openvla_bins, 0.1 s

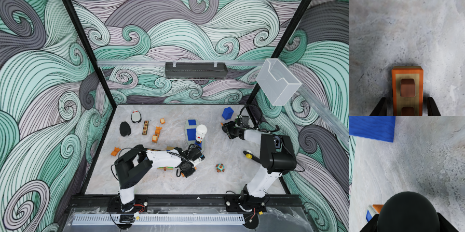R 368 91 1004, -16 -3 99, 41 91 9, 63. L 85 325 849, 22 54 81, 50 65 -57, 47. Camera 869, 0 -66 -75

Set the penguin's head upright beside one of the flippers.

132 129 126 134 135 117 54 128 128 128 128 128 128 124
